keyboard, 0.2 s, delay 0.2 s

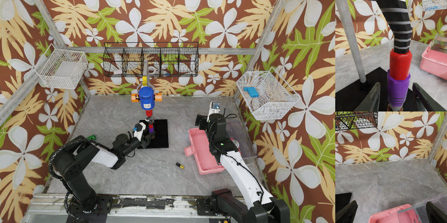R 208 622 490, 6 34 94, 99 5 -9, 94. L -92 735 470, 71 7 70, 70 -2 -71, 49. Camera 871, 0 77 64, 100 0 0

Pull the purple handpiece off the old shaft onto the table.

L> x1
